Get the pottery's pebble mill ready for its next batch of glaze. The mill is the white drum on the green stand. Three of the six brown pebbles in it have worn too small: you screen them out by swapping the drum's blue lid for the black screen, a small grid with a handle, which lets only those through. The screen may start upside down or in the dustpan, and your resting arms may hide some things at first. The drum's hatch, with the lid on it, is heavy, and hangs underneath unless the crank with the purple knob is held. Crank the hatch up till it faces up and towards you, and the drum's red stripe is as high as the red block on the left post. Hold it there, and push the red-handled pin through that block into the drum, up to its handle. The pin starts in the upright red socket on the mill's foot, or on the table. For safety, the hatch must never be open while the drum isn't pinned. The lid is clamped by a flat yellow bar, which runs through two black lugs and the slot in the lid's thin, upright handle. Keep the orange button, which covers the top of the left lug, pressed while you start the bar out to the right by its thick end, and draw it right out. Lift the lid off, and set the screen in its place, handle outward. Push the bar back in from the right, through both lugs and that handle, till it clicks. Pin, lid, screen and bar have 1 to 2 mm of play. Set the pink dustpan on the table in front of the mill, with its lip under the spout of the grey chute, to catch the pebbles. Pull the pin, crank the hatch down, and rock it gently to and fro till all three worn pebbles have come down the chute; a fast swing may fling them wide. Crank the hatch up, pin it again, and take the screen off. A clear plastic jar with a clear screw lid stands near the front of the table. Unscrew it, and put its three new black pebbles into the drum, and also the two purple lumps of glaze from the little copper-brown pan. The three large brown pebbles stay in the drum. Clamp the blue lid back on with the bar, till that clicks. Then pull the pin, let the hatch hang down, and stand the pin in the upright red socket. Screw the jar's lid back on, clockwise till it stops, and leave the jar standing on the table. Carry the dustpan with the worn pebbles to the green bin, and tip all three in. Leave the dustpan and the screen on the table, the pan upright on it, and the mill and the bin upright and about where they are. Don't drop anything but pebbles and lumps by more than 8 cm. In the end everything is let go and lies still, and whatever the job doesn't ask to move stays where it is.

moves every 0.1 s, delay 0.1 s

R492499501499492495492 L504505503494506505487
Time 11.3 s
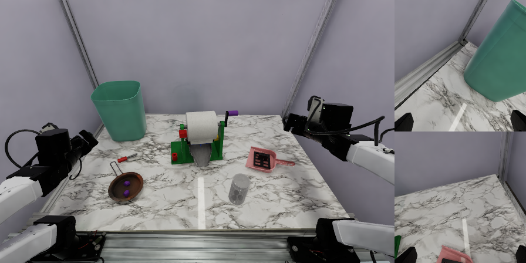C540 R602599390499538592597522492095 L389614372464536586576458549094

R484498503498485489492 L507510505487511509487
R473495505498474481482 L512516509478519516471
R464491508498466476487 L516517512472525521479
R458483509500459473482 L518514515471530524470
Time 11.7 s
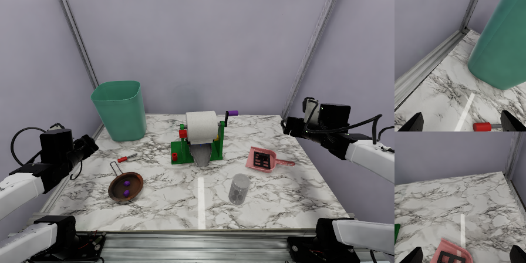C540 R599602391491543590599513503080 L391620373469546583583471547068

R454481508501456472489 L520514515470533525483
R452483506503453472489 L520517513470536524482
R450487504505452473495 L520517512470538522492
R447488502507450475500 L522517512471541519494
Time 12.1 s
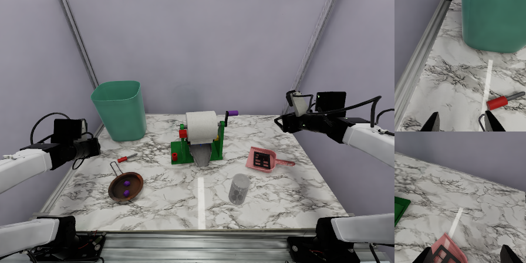C540 R589598395470548582591489539063 L397628377480566572597503525040

R446488500509449477500 L522519511471543517500
R445486499512448480500 L522521510472545514500
R445486498515447482500 L522521509473546512500
R444486497518447486500 L522521508474548508500
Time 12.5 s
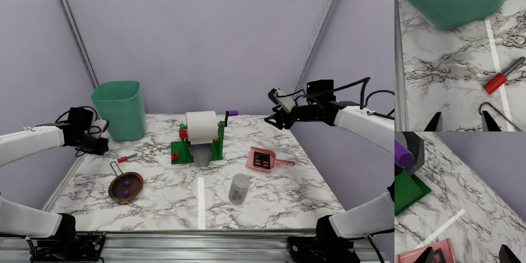C540 R575596398448553567562469572062 L403636381492584554597520483037

R444486496519447488500 L523521508475549505500
R447485495520450492500 L523520506477547501500
R450484493520452495500 L522519503478545499500
R459486490517460497500 L519514499482538497500
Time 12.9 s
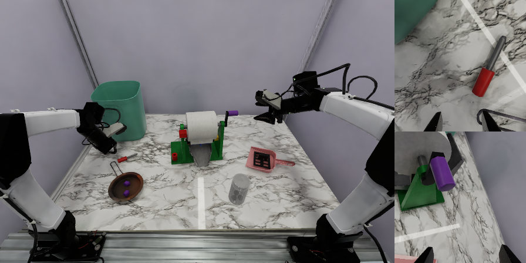C540 R562595400429552547520450585062 L409645385506595532579515441037

R465488489513466499500 L516509498485532497500
R476490487508477500500 L512502494490521496500
R483491487505484502500 L509498493493514497500
R488492487502490502500 L507496493496508497500
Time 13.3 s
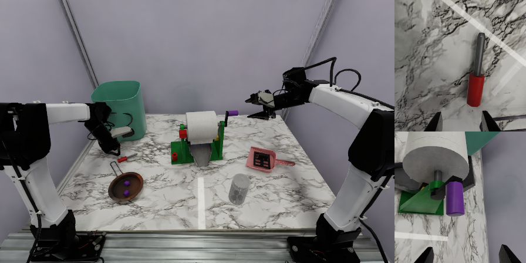C540 R555593401420551533495440580062 L412649385512598516560505420037

R490491489501492503500 L507495496497505497500
R490491491500494503500 L506495498498503497500
R491491492500494503500 L506495499499503497500
R492491493500495503500 L505496500499502497500
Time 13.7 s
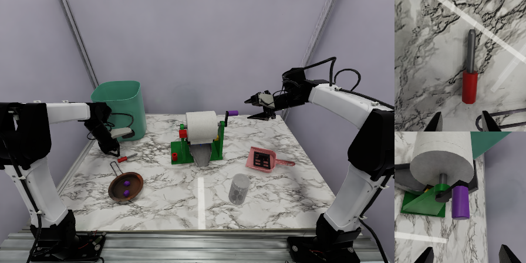C540 R554593399419550530492439579062 L413649384513598513557503418037

R495495496500497502500 L504498499
R497499498 L502499499
hold
hold
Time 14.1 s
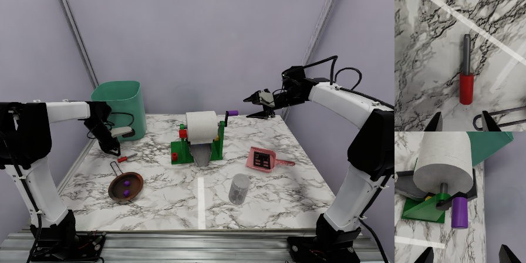C540 R552591397417548528490438578062 L414648384516598512556501417037

hold
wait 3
R494504501 L503507501
R488507502501500501500 L506513501500501500500
R482510503 L508518501
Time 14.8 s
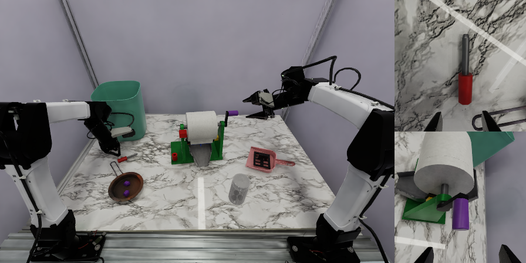C540 R551591397416548527490438578062 L414648384516598512556501417037

R481514505501501502500 L510522501
R484516506 L510523499
R487516508500503501500 L508522499500500500500
R490514510500504500500 L506520500
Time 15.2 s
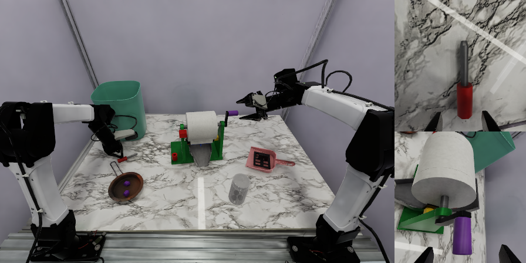C540 R544593397414545525489437577062 L416653384516598511554501416037

R491515510500504499500 L505519501
R492516510499504499500 L505519500
R492517510499504498500 L505520500
R492517510498504498500 L504516499
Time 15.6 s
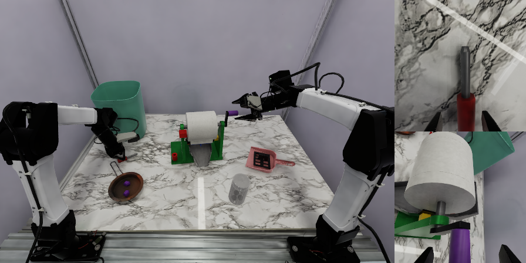C540 R540594398414544525489436576062 L417657385517598512554501416037

R492517509499504498500 L503511498
R495513508499505498500 L503507498500499500482
R499510507500505499500 L502506497500499500482
R502509506499505499500 L502506496500499500489
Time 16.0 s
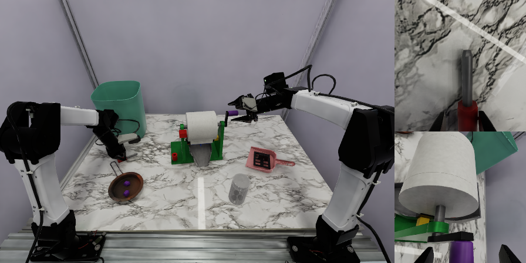C540 R537596399414544525489436576062 L417659386517598512554501416025

R504509505499504498500 L502506496
R504508504499504498500 L502505496
R504508504499504498500 L502501498
R504508504499503498478 L501500499500499500481
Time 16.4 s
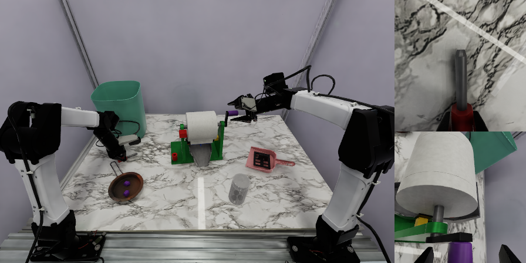C540 R537597400414544526490436576062 L418660385517598512554501416019

R503506503499503499478 L500499499500499500481
R502502502500502500486 L500499500500500501483
L500499500500500501483
L500499500500500501483
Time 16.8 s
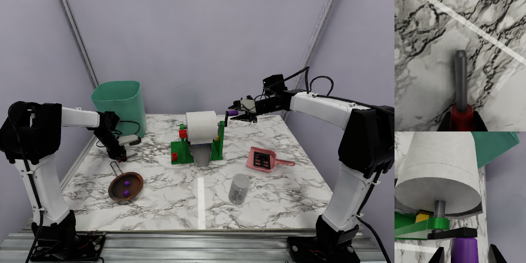C540 R538599400416546528491437577041 L418661385517598512555501416018

R500496500
R500496500501499500478
R500497499501499500478
R500497499501499500486
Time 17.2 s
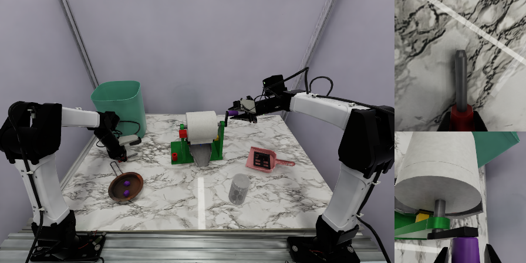C540 R538600401416546528491437577028 L418661385516598512555501416018

R500497499
R500497499500499500495
R500497499500499500495
R500497499500499500505 L499493500
R500497499 L499486500
R500497500 L499475500
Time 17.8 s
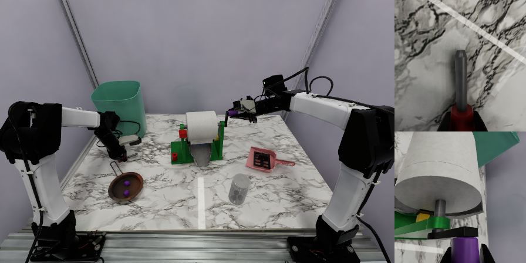C540 R538600400416546528491437577023 L418661385516598512555501416018

R500497500 L499463501
R500497501 L499458505
R499497501 L499458505503500499490
R499497501 L499471502
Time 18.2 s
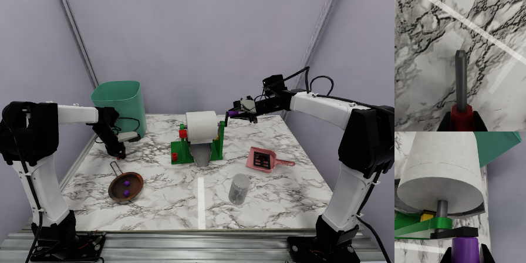C540 R538600400416547527491439578023 L418654384516598511555500416018

R499497501 L499483500
R499497502 L498489500
R499497502 L499490502
R499497501 L499490504
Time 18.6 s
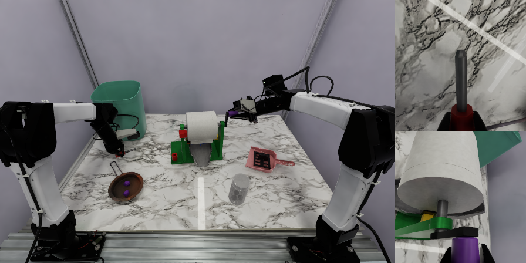C540 R538600400416547527491439578023 L418651383516598510555499416018

R499497501 L499489505503500499490
R499497501 L499490505503500499490
R499497501 L499491505503500499490
R499497501 L499495503
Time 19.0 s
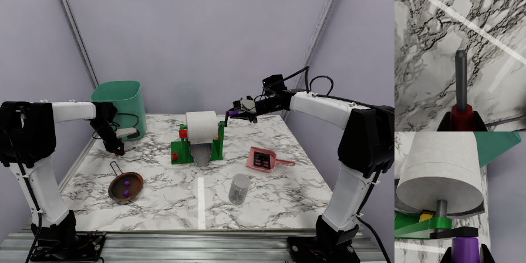C540 R538600400416547527491439578023 L418649384516598511555500416018

R499497500 L500498501
R499497501
R499497501
R500497501
R499498500
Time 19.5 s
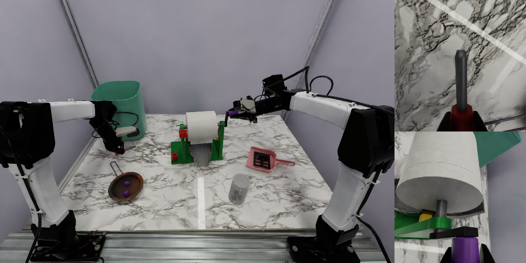C540 R538600400416547527491438578023 L418648385516598512555501416018

R499498500
R499497500
R500498500
R500498500
R500498500
R499498500
R499498500
R500506502499501499500 L507495498506504504490
R502515503496502498500 L514489496512508508490
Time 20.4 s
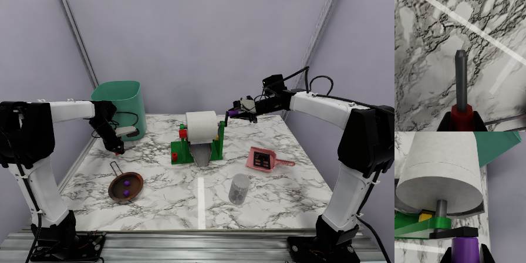C540 R538600400416547527491438578023 L418648385517598512554501416018

R503523505493503496500 L524480493521514514490
R505531505490503494500 L533474493528519520490
R506539504486504492500 L536471496534520522490
R508548502483505491500 L535470500537518522490
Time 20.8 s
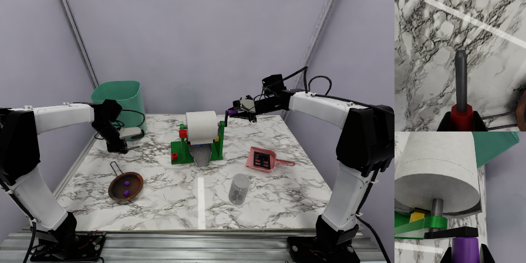C540 R537600402416546528491437577023 L427641380510596528540522411018

R510556498480505489500 L533468504540515521490
R512563496477506488500 L534466506543513519490
R513571495475506486500 L537461506546510515490
R514578493472507485500 L540456506548507511490
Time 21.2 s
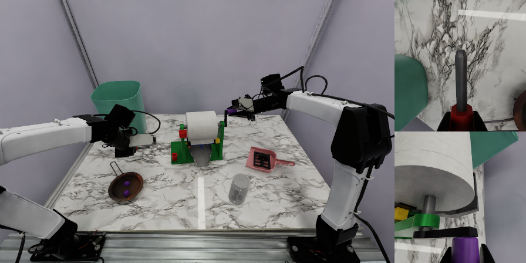C540 R537600405416546528491436577023 L440632376505582558513557419018

R515584492471507484500 L541451507549504505490
R516589491470507483500 L541448507548501501490
R517591491470507483500 L534456511540498498490
R517592490470507483500 L530462515532496496490
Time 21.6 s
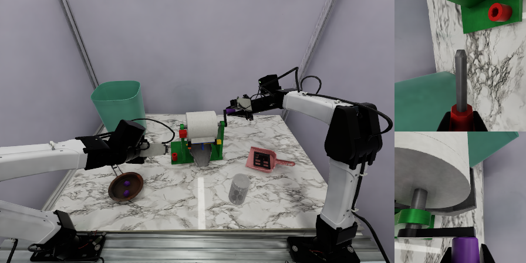C540 R536603409416546528491436576023 L454622375511554584498584446018

R517593488470507483500 L522473518522494496490
R517593486470507483500 L518487518514493497490
R518593484470507484500 L512493513509494498490
R518593482470507484500 L508490510507495497490
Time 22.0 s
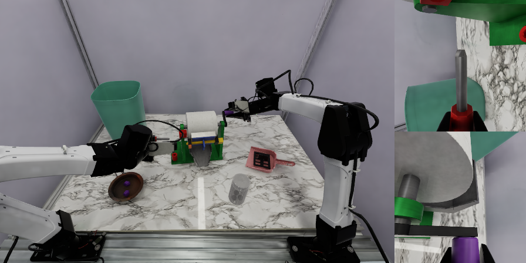C540 R536608413416546528491437577023 L461617379510539592498592461018

R518593480471507484500 L506485507507496496490
R518592478472507484500 L506485506507496496490
R518592477473507484500 L505487505506496496490
R519592476473507484500 L505488505506497496490
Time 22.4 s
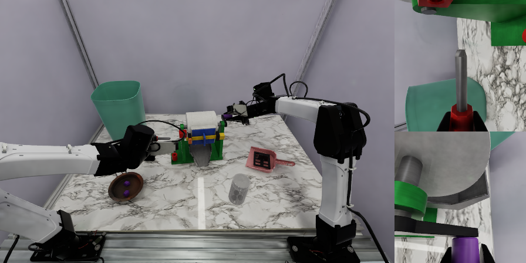C540 R536614414416548527490439579023 L461617380509537592498593463018

R519591474474507485500 L505490505505497497490
R519590473475507485500 L503494504504498497490
R519588471476507485500 L501498502
R519583472478507485500
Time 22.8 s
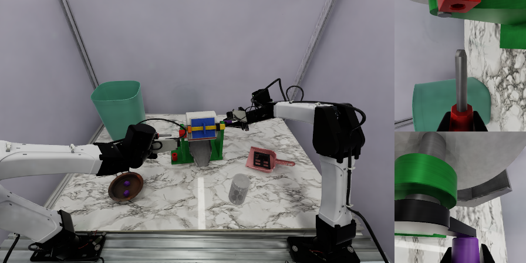C540 R536622411416550523489444582023 L463614381508533594501594467018

R519579475481508485500
R519579475481509484500 L499503499
R519577476480509483500 L499504498
R519576477479509482500 L499504498
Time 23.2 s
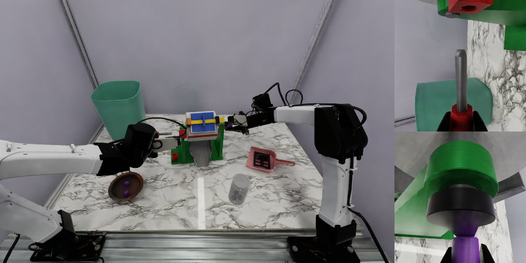C540 R536624409415547522489442581023 L463613381508531595503595469018

R519575478478509482500 L499504498
R519575478477509482500 L499504498
R519576477476509481500 L499504498
R519576477475509481500 L499504498
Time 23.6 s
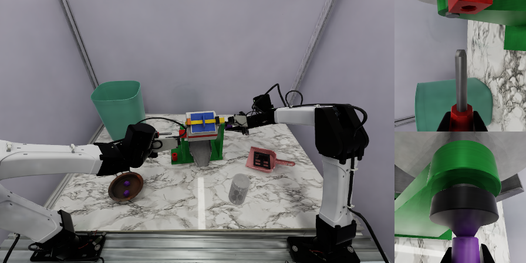C540 R536624409414546523490440580023 L463613381508531595503595469018

R519576477475509481500 L499504498
R519576477475509481500 L499504498
R519576477476509481500 L499504499
R519575477476509482500 L500502499
R519576477476509482500
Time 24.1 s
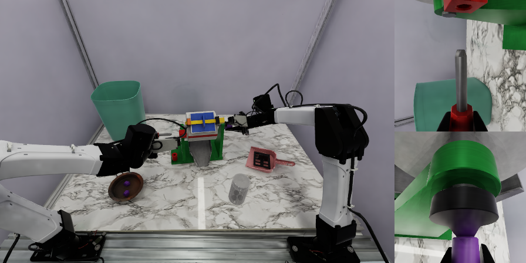C540 R536624409414546523490440580023 L462614381508532595502595468018

R519576477475509481500
R519576477475509481500
R519576477475509481500
R519576477476509481500
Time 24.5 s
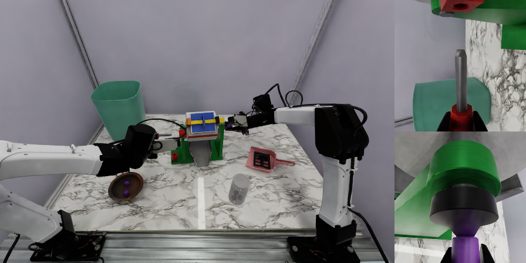C540 R536624409414546523490440580023 L463614381508532594502595468018

R519576477476509481500
R519577476476509482500 L504499501
R520578474475509481500 L508499502
R520578474475509481500 L512500503
R520578475475509481500 L515500504500500499490
R520578475475509481500 L516497506
R520578475475509481500 L516493507502499497490
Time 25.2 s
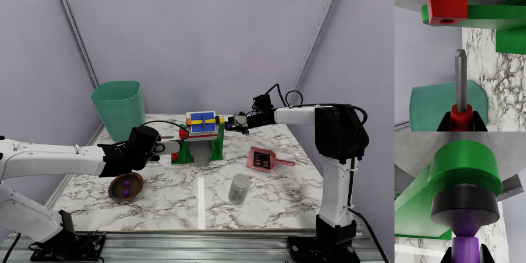C540 R536624409414546523490440580023 L465617380510534594501594466018

R520578475475509481500 L511491507502498497490
R520578475475509481500 L506492506502498498490
R520578475475509481500 L503491506503498498490
R520578475475509481500 L503491506503498498490
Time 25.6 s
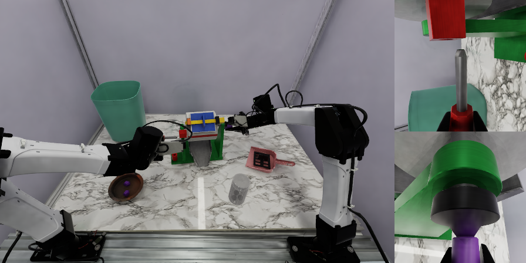C540 R536624409414546523490440580023 L468617380511534593502594465018

R520578475475509481500 L503491506503498498490
R520577475475509481500 L503491506503498498490
R520578475475509481500 L502491506502498498490
R520578475475509481500 L502492504502498498490
R520578475475509481500 L501494503
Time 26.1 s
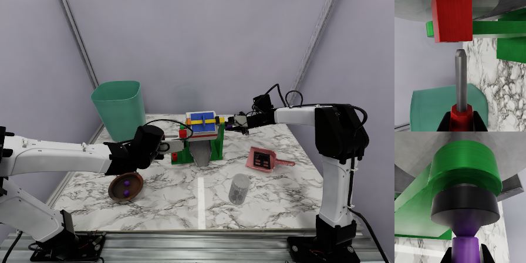C540 R536624409414546523490440580023 L469615381510533594503594466018

R520578475475509481500 L499498502
R520578475475509481500 L500501501
R520578475475509481500
R520578475475509481500
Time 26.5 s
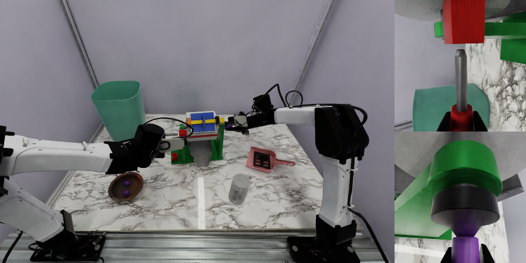C540 R536624409414546523490440580023 L469614382509532594504595468018

R520578475475509481500
R520578475475509481500
R520578475475509481500
R520579473475509481500 L501500501
R520579472475509481500 L503501502
R520580471475509481500 L505501502
R520580471475510481500 L506501502
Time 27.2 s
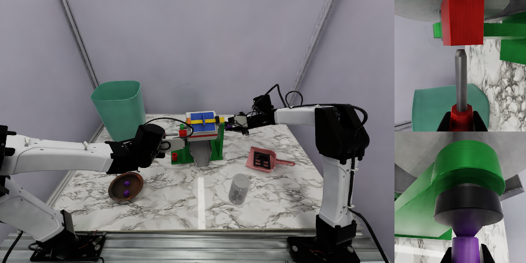C540 R536624409414546524490440579023 L469615382509532594504594467018

R520579472475510481500 L507499501
R520579472475510481500 L508499500
R520578474474510481500 L509499500
R520577474474510481500 L509499499
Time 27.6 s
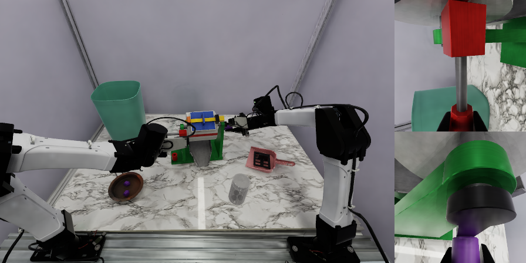C540 R537625408414545524490439578023 L471615383509532594504594467018

R520578474474510481500 L507499499
R520578474474510481500 L503499498
R520578474474510481500 L502499498
R520578474473510481500 L501499498
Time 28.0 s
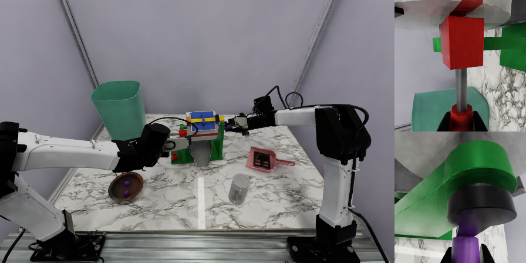C540 R536625408414545524490438578023 L473615384509532594504594467018

R520578474473510481500 L501499498
R520578473473510480500 L501499498
R520578473473510480500 L501499498
R520578473473510481500 L501499499
R520578473473510481500 L501499499
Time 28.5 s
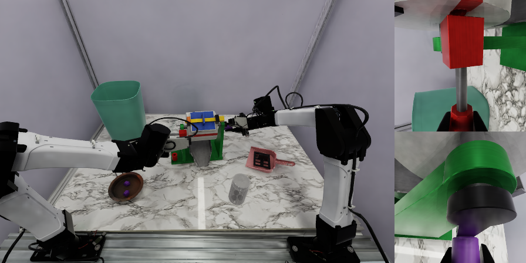C540 R536625408414545524490438578023 L472615383508532594504595468018

R520578473473510480500 L502499499
R520578474473510480500 L502499499
R520578474473510481500 L502499499
R520578474473510481500 L501499499
R520578473473510480500 L502499499
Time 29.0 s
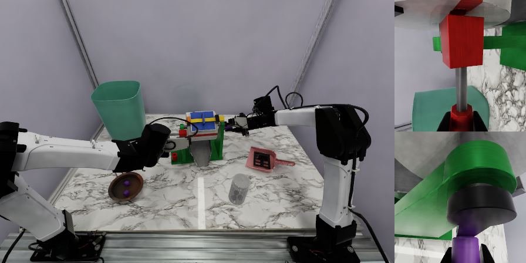C540 R536625408414545524490438578023 L472615383508532594504594467018

R520578473473510480500
R520578474473510480500
R520578474473510481500
R520578473473510481500
R520578473473510481500 L507497499500503498490
R520578474473510480500 L513496499501505496490
R520578473473510480500 L519494498501507494507
R520578474473510481500 L524492498501508492500
R520578474473510481500 L528491499501508492500
R520578473473510480500 L531492500501508492500
R520578474473510480500 L530492501501507493500
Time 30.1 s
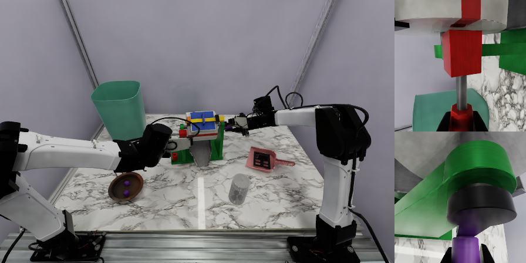C540 R536625408414545524490438578023 L475615383510532594504594467019

R520578474473510480500 L533492501501507492500
R520578474473510481500 L535492501501507492500
R520578474473510481500 L535492501502507492500
R520578473473510480500 L534492500502507493500
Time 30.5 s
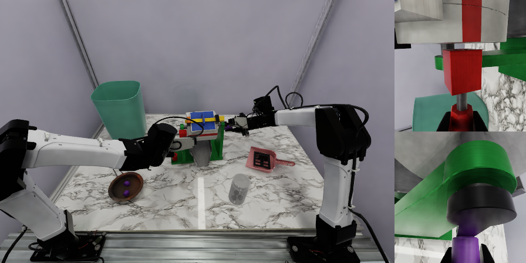C540 R536625408414545524490438578023 L478615384510533594504594467019

R520578474473510480500 L533491500501507493500
R520578474473510480500 L532492500501506493500
R520578473473510480500 L532492499501506493500
R520578473473510481500 L527492499501506493500
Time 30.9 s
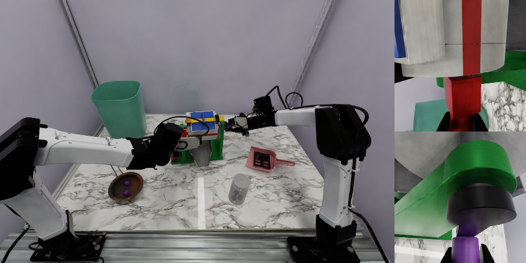C540 R536625408414545524490438578023 L483615384510532594504594467019

R520578474473510481500 L527491499501507492500
R520578473473510480500 L527492498501508492500
R520578473473510480500 L527491498501509492500
R520578473473510481500 L527491498501509492500
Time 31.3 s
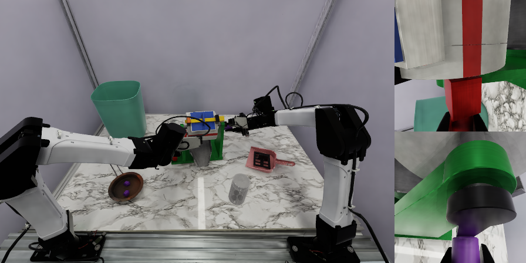C540 R536625408414545524490438578023 L482615385508533594504594467019

R520578473473510481500 L527492498501509492500
R520578473473510480500 L527491498501509492500
R520578473473510480500 L527491498501509491500
R520578473473510480500 L527492498501509491500
R520578473473510481500 L527492498501509492500
R518569476476509483500 L519495499501507494500
R516560479479507485500 L512498500501504497500
R513552482482506487500 L506500500500502499500
R511544485485506489500 L500503501500500501500
R510535487487505491500 L500503501
R508527490490504493500 L501503501
R506521492492503495500 L501503501500501501520
R504513495494502496500 L502503501500501500520
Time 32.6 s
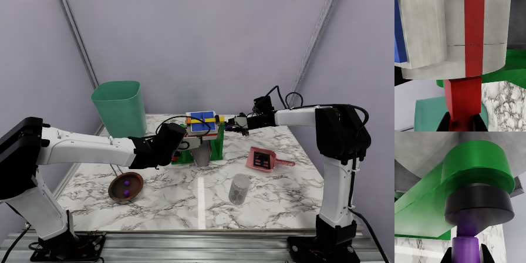C540 R536625409414544525490437577023 L483615384508533594504594467021

R504514494494502496500 L501503501500501501537
R504514494494502496500 L497504503500499501523
R504514494494502496500 L495504504499499502514
R504514494494502496500 L495505504
